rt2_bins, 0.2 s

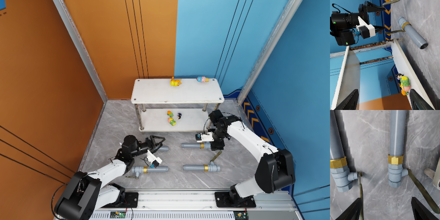R 269 -218 123, 9 5 -99, 100 -2 9, 75. L 251 78 176, 40 -90 -16, 8 20 -98, 75. Camera -124 53 893, 65 1 -76, 0 -100 -1

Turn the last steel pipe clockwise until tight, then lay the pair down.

1 128 128 128 128 128 128 54 128 128 128 128 128 128 54
